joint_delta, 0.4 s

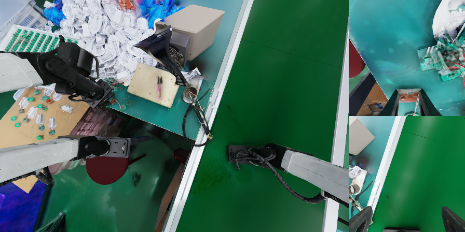R joints -12 78 98 -84 -7 -10, 276 -350 306, 44 3 -90, 0 -100 -3, 94. L joints 0 83 37 -42 -2 -54, 209 314 13, 3 4 -100, 81 -59 0, 27. Camera 74 4 442, 17 3 -99, 5 -100 -2

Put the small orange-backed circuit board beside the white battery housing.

L495448566376500495473
